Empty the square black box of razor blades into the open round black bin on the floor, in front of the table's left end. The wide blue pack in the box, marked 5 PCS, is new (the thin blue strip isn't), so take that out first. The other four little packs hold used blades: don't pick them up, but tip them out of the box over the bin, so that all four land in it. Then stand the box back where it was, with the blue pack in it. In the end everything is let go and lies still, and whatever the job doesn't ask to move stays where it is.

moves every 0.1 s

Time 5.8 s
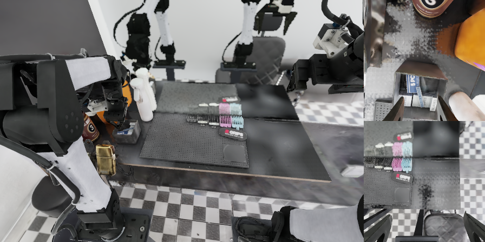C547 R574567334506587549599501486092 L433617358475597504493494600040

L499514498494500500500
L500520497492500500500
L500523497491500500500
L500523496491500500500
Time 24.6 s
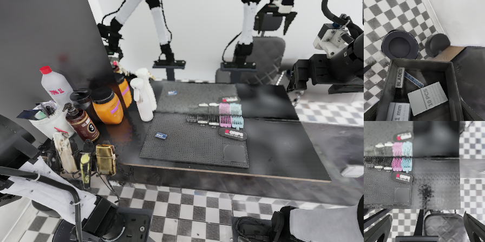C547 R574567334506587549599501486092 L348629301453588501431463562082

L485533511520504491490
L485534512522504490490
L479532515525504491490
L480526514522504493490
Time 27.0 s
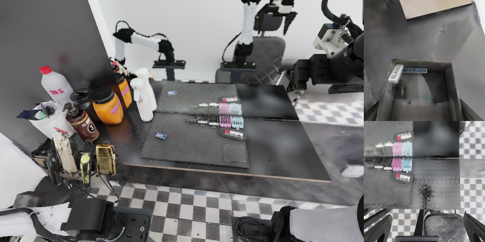C547 R574567334506587549599501486092 L324685301481545587406465498082

L515505507523501491490
L512502507522501493490
L511502505522501495490
L514504505521501493490
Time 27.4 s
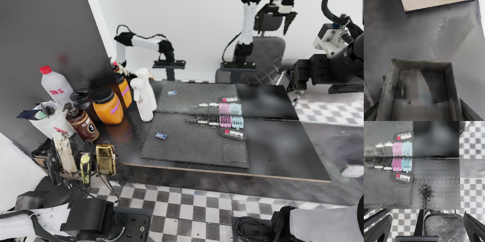C547 R574567334506587549599501486092 L323687302481537591405469493082

L515504505520501493490
L515504505519501494490
L515503504519502493490
L517501503518502493490
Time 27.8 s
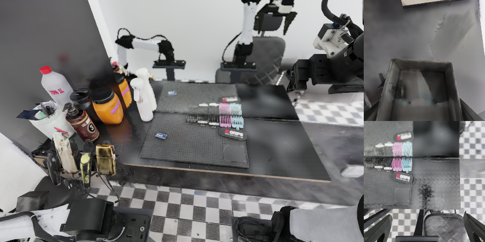C547 R574567334506587549599501486092 L323689302480531593405471489082

L517500503516503495490
L518498503514503495490
L519499503513503495490
L519499503512503496490
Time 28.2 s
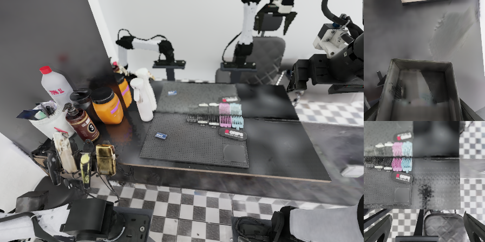C547 R574567334506587549599501486092 L322689302480529594405473488082

L519500503512503496490
L519500503511503496490
L516498503510503497490
L512495503508503499490
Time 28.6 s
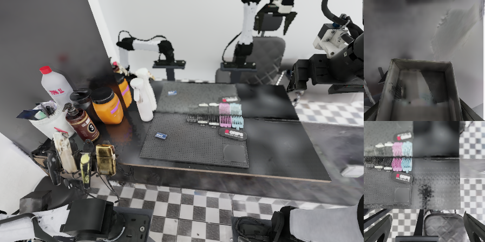C547 R574567334506587549599501486092 L326691303482523595404476487082

L507493502506502500490
L504495501504502500490
L502497501
hold
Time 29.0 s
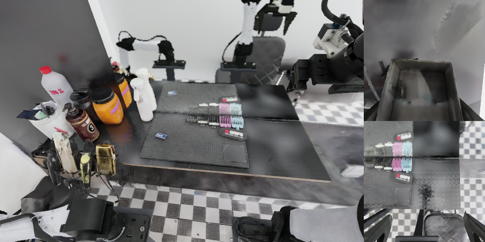C547 R574567334506587549599501486092 L328690303484519597403480488082

L496499500499500503490
L496499500499500503490
L497499499
L497499500
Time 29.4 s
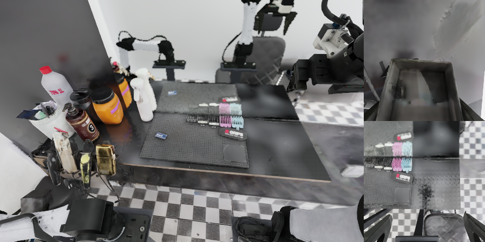C547 R574567334506587549599501486092 L328689303484519597403478488082

L497500500
L497499500
L497499499
L498500500
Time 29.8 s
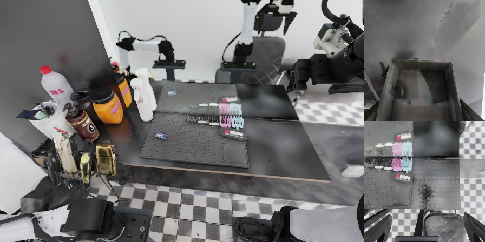C547 R574567334506587549599501486092 L327689303484519597403477488082

hold
hold
hold
L500497499497500501490
L500494499496500502490
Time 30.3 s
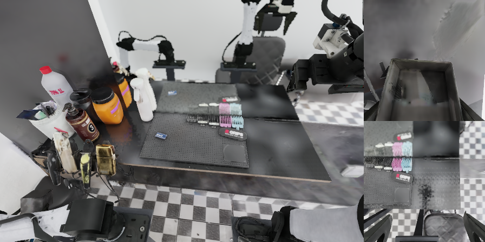C547 R574567334506587549599501486092 L328690303484520597403478488082

L501484499491501505490
L500472498486502509490
L498458498481503513490
L493449497477505519490
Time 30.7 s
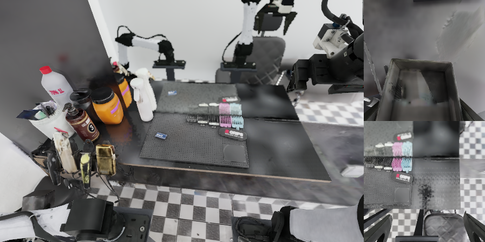C547 R574567334506587549599501486092 L330685302485532594403476492082

L494447497475505519490
L498451497474506518490
L504457500474506515490
L507461500474506514490
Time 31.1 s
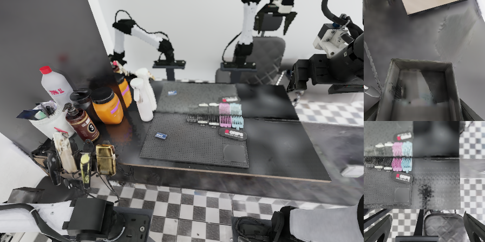C547 R574567334506587549599501486092 L329669301482551584409460505082

L508461499473505513490
L507459497473505513490
L506458496473504513490
L506458495473504514490
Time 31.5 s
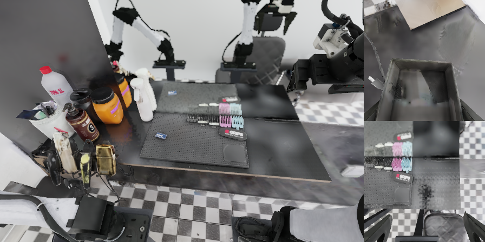C547 R574567334506587549599501486092 L331656301478568570414452520082

L508459494472504513490
L509461494472504512490
L512461494472504512490
L516461494471504513490
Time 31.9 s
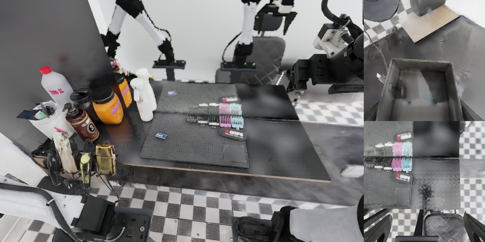C547 R574567334506587549599501486092 L334643302473580553421450536082

L523461495471503513490
L527461495471503513490
L531461494471502512490
L533462493471502512490
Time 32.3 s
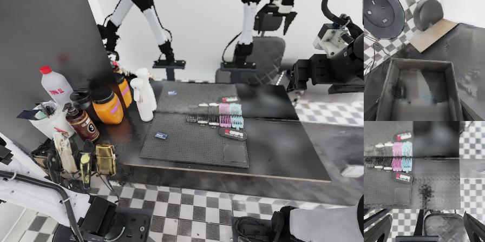C547 R574567334506587549599501486092 L341632304466587537429451550082

L533463492470501513490
L533463491470501514490
L532462489470501514490
L532462487470500514490
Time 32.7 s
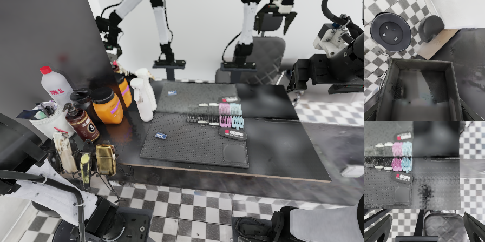C547 R574567334506587549599501486092 L354618308457589515439459567082

L530461486469499515490
L530461486469499515490
L529461485470498516490
L527457485471497518490
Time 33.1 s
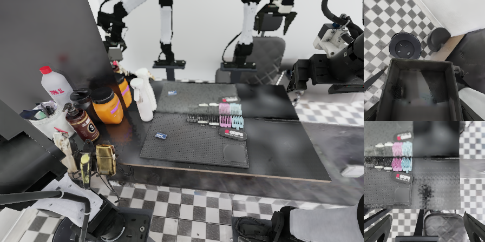C547 R574567334506587549599501486092 L366608309450586495448474581082

L526456489473499520490
L525454493475500522490
L524457498478502523490
L524460502481504524490
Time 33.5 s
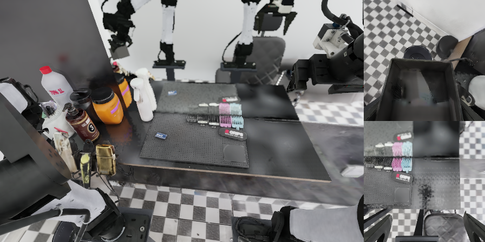C547 R574567334506587549599501486092 L380602312440578481459491591082

L516465500486502522490
L516467502489503521490
L520469504489505520490
L518470507492505519490
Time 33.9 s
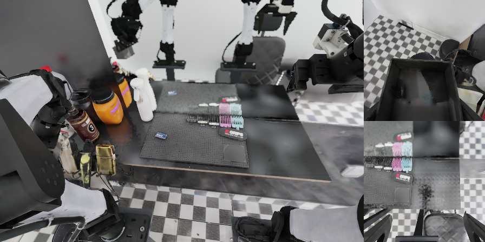C547 R574567334506587549599501486092 L390598316431569477470501595082

L517470511496506519490
L519472514498508518490
L520475516498509516490
L521478519500510514490
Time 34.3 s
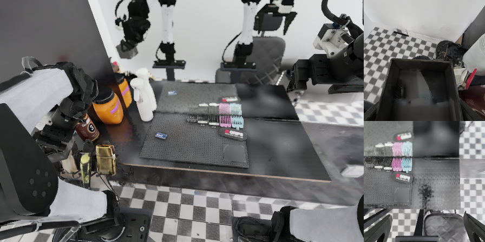C547 R574567334506587549599501486092 L401594321425564484482504598082

L523480522501511513490
L523481523502512512490
L523485524503511511490
L523488526504510511490
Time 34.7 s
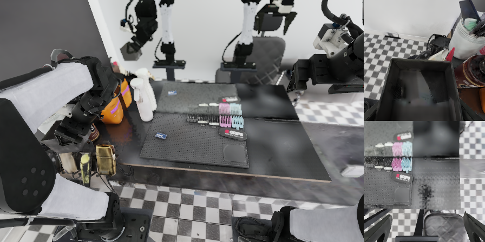C547 R574567334506587549599501486092 L410593327422562494495504600082

L522490526504509510490
L521494527504508510490
L521496528504507510490
L520499528503506510490
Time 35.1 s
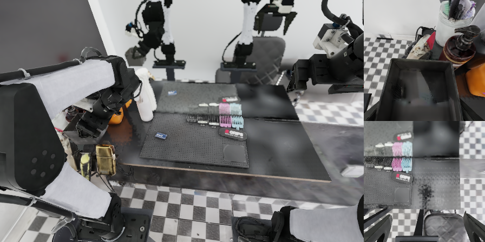C547 R574567334506587549599501486092 L421596336421562502505503600082

L521500529503506509490
L521500530504506509490
L521500530504506508490
L520505529504505508490
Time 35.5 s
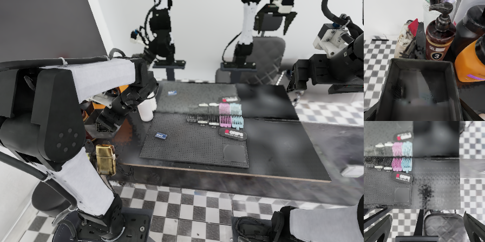C547 R574567334506587549599501486092 L431601346421561507511504599082

L520510528505505507490
L516509524505504507490
L510515519504501507490
L506519515504499507490
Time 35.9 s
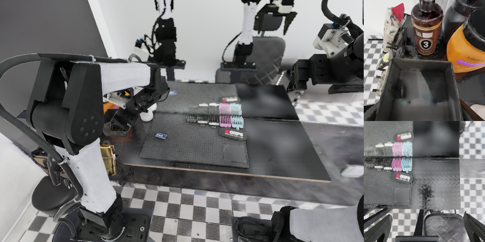C547 R574567334506587549599501486092 L437608352420560508513504599082

L504520513504498507490
L502517509504498506490
L500512508504498506490
L498508506504499506490
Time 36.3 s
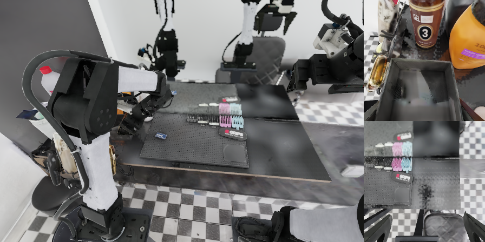C547 R574567334506587549599501486092 L438616354420560505509504600082

L498506506504500506490
L497504506504500506490
L496503504502501507490
L496500503502501507490
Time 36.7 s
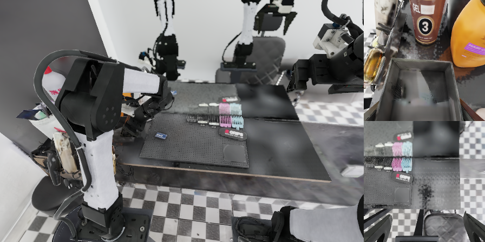C547 R574567334506587549599501486092 L439620355420561503506503600082

L496499503502501507490
L496500504502501507490
L496502504502501507490
L496500505502502507490
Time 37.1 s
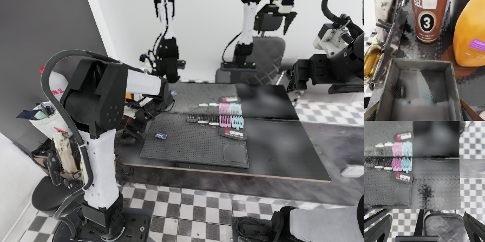C547 R574567334506587549599501486092 L439623355420560501504503600082

L496496505503502507490
L495494504503503507490
L495493504503503507490
L495493504502503507490
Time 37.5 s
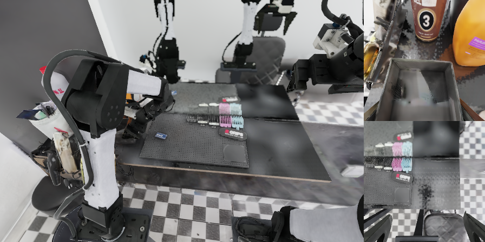C547 R574567334506587549599501486092 L439623355420560502504502600082

L495493503501503507490
L495493503501503507490
L496494502501503506490
L497496501500502505490
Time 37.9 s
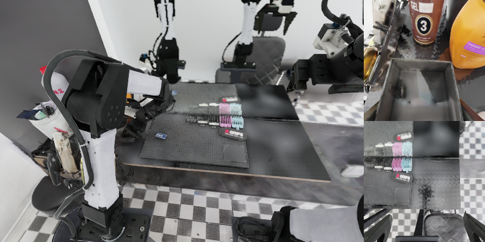C547 R574567334506587549599501486092 L438622356418557504505500600082

L497498499500501503490
L498499498
L499500498
L499501498
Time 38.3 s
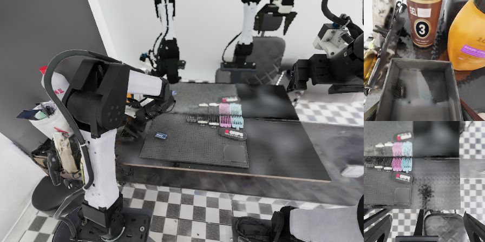C547 R574567334506587549599501486092 L438621356417555505506500600082

L500501498
L500502498
L500501498
L500501498
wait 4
L501504501
L502508502
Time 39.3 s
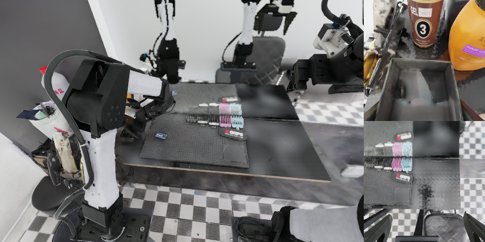C547 R574567334506587549599501486092 L438622356417555505506501600082

L502514504
L503520505
L503520505
L503517504
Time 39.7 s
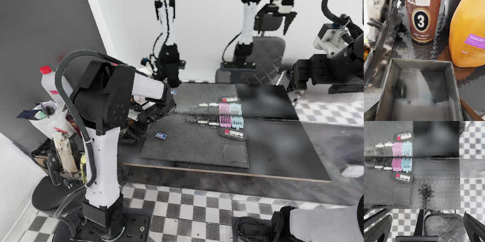C547 R574567334506587549599501486092 L438627357417555504506501600082

L502513503
L502510503
L502507502
L502507502
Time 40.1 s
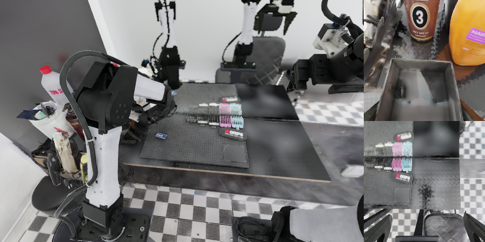C547 R574567334506587549599501486092 L438628358416555504506501600082

L502507502500500499514
L502506502500500499510
L502506502500500499508
L502506501
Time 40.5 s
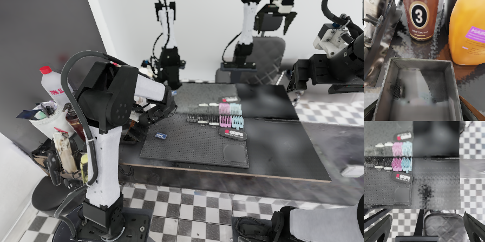C547 R574567334506587549599501486092 L439629358416555505506501600090

L501505501
L501503500
L505501499499501499500
L510500498498503500500
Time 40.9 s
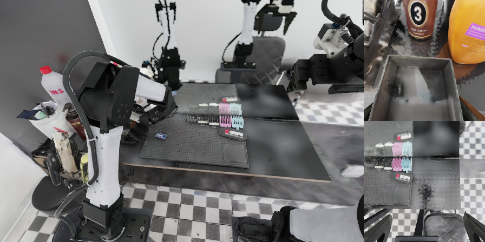C547 R574567334506587549599501486092 L439630358416555506507501600090

L520500497497506500500
L527499495497509500500
L532499496498510498500
L532499496498510497500
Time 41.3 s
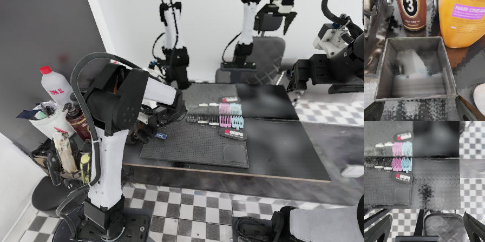C547 R574567334506587549599501486092 L448630357417555512517503599090

L526500497498506490500
L522500497497503483500
L520497498497501478500
L521492498497501475500
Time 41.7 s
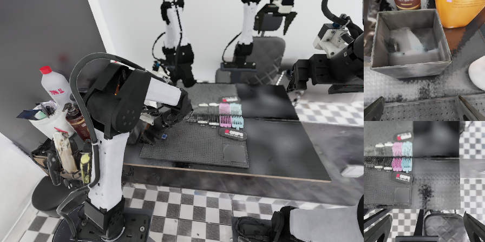C547 R574567334506587549599501486092 L457632357427566516523502597090

L523490500498502474460
L523490501497504473460
L523489501497505473470
L523487501498507474488
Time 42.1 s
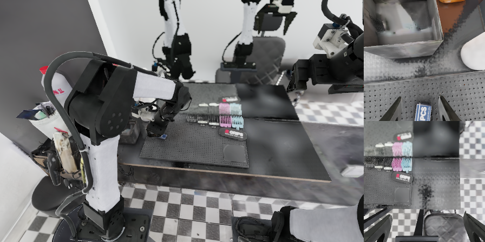C547 R574567334506587549599501486092 L463631357443581516525498597045

L517488500499506481494
L515487500499506484500
L513487501500505486500
L512486503501505486500
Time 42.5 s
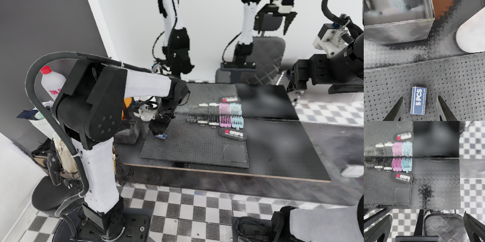C547 R574567334506587549599501486092 L469629358460590518530494595040

L511485503502504487500
L508486502502504489500
L508486502501503490500
L507486502502503490500
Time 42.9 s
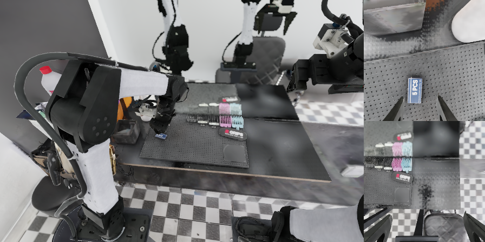C547 R574567334506587549599501486092 L472628358468593519532492594040

L508484504503503490500
L506484504503503491500
L503486502502502493500
L501488502502501495500
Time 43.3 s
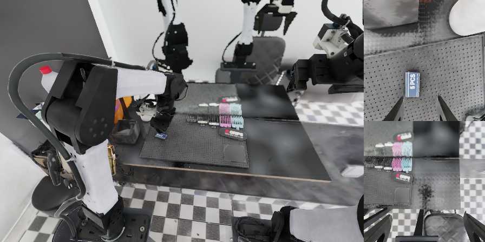C547 R574567334506587549599501486092 L474627358474595519533490594040

L500487503503501496500
L499487503503501497500
L499487503503500497500
L499489503503500497500
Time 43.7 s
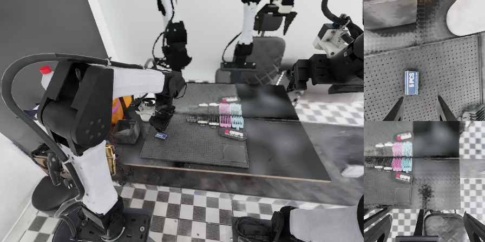C547 R574567334506587549599501486092 L474625359476595520534489594040

L500494502
L500498501
hold
hold
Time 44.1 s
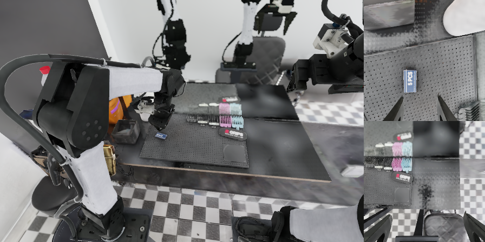C547 R574567334506587549599501486092 L474624359477595522534487593040

hold
L499505499499501501500
L498509498498501502500
L497518496495502503500
L497525494493502504500
